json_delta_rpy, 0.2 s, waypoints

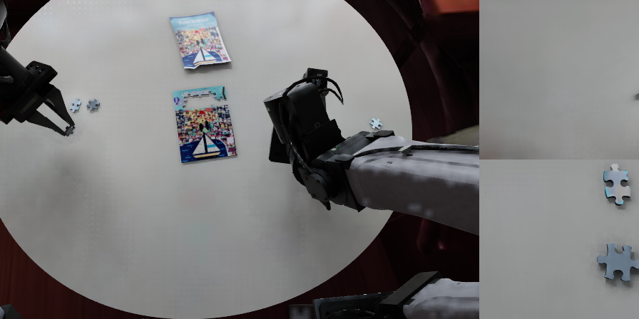R 313 -162 16, 63 -15 -76, -21 -98 2, 18. L 344 237 39, -23 -36 -90, 79 -61 4, 18. Camera 49 -6 545, 38 -8 -92, -9 -99 5

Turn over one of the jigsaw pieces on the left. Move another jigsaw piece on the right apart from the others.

{"right": {"position": {"x": 0.7, "y": -0.4, "z": 2.1}, "rotation": {"roll": 0.1, "pitch": -0.3, "yaw": -0.2}, "grip": 0.17}, "left": {"position": {"x": 2.6, "y": 1.8, "z": -15.8}, "rotation": {"roll": -0.2, "pitch": 3.0, "yaw": 2.1}, "grip": 0.17}}
